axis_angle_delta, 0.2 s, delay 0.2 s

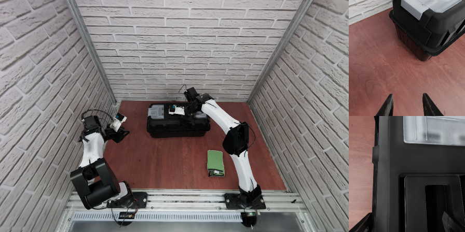R 430 40 172, 10 56 -82, 99 3 15, 89. L 327 353 184, 63 -44 -64, -57 -82 0, 39. Camera -129 75 878, 64 -1 -77, 0 -100 2

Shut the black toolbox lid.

right position: -1.1 -2.8 6.2; rotation: -0.13 -0.97 0.19 4.6; gripper: 9.0
left position: 0.0 0.0 0.0; rotation: 0.72 0.45 0.52 0.1; gripper: 4.0
